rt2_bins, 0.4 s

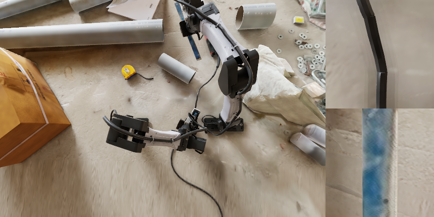R 464 -64 137, 41 14 -90, 34 -94 0, 24. L 29 -81 20, 58 -28 -77, -44 -90 -1, 7. Camera -10 -12 849, 12 10 -99, 1 -100 -10

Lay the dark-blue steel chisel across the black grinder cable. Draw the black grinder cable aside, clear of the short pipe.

0 128 128 128 128 128 128 255 127 128 128 128 128 128 255
